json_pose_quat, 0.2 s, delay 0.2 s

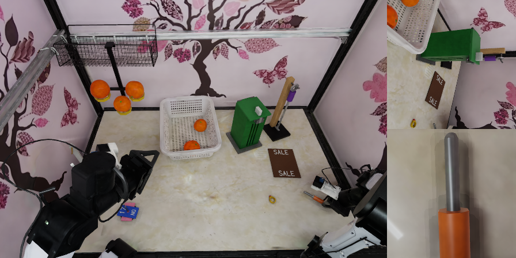R 202 -439 21, 24 22 -95, 78 -62 5, 15. L 180 187 368, 77 -49 -41, 23 -40 89, 59. Camera -139 77 873, 65 -1 -76, -2 -100 -1
{"right": {"position": [0.202, -0.439, 0.021], "rotation": [0.050, -0.886, -0.434, -0.157], "gripper": 0.015}, "left": {"position": [0.180, 0.187, 0.368], "rotation": [0.443, 0.776, 0.324, 0.311], "gripper": 0.059}}

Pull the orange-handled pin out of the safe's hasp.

{"right": {"position": [0.191, -0.428, 0.019], "rotation": [0.074, -0.885, -0.434, -0.155], "gripper": 0.000}, "left": {"gripper": 0.060}}
